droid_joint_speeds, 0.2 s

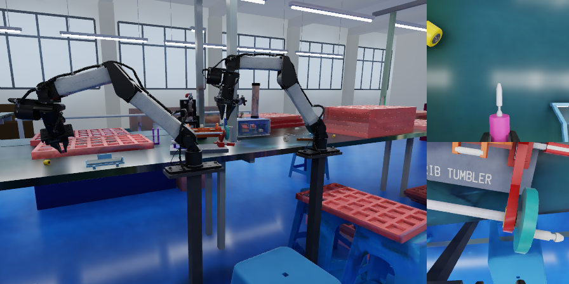R joints 64 124 127 -86 3 72, 199 79 176, 10 7 -99, -13 -99 -9, 22. L joints 69 139 124 -70 31 64, 255 739 76, 50 -11 -86, 3 -99 14, 12. Camera -882 649 288, 89 -42 -18, -43 -90 0

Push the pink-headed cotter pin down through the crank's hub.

[0.09, -0.01, -0.07, 0.18, 0.17, -0.25, 0.75, -0.10, -0.22, -0.28, 0.05, 0.09, -0.43, 1.00]
